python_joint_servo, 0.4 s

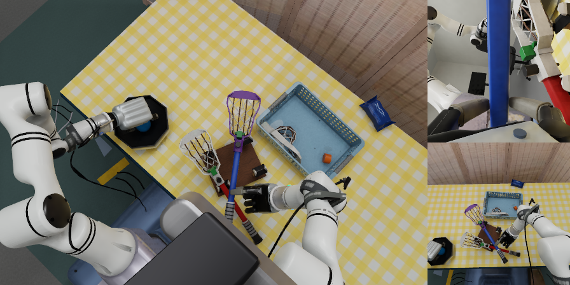R joints 103 -81 -22 -52 14 -64 42, 307 -1 166, -54 84 -7, 16 2 -99, 21, tips -10 78 127, -9 123 134, -15 89 80, -33 88 75, -52 93 72. L joints -35 -72 30 -92 69 78 23, 288 374 40, 0 0 -100, 94 -33 0, 63, tips -7 61 131, -6 143 139, 5 90 80, 22 91 75, 41 97 72. Camera 210 -18 1110, 17 16 -97, 67 -74 0
right.servo_j([1.797, -1.417, -0.392, -0.905, 0.239, -1.115, 0.733])
right.gripper.move(0.021)
right.move_thumb(-0.010, 0.078, 0.127)
right.move_index(-0.009, 0.123, 0.134)
right.move_middle(-0.015, 0.089, 0.080)
right.move_ring(-0.033, 0.088, 0.075)
right.move_little(-0.052, 0.093, 0.072)
left.servo_j([-0.603, -1.263, 0.520, -1.614, 1.201, 1.368, 0.399])
left.gripper.move(0.063)
left.move_thumb(-0.007, 0.061, 0.131)
left.move_index(-0.006, 0.143, 0.139)
left.move_middle(0.005, 0.090, 0.080)
left.move_ring(0.022, 0.091, 0.075)
left.move_little(0.041, 0.097, 0.072)

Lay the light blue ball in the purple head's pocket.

right.gripper.move(0.000)
left.servo_j([-0.597, -1.279, 0.514, -1.597, 1.193, 1.365, 0.399])
left.gripper.move(0.000)
left.move_thumb(-0.007, 0.071, 0.130)
left.move_index(-0.005, 0.133, 0.138)
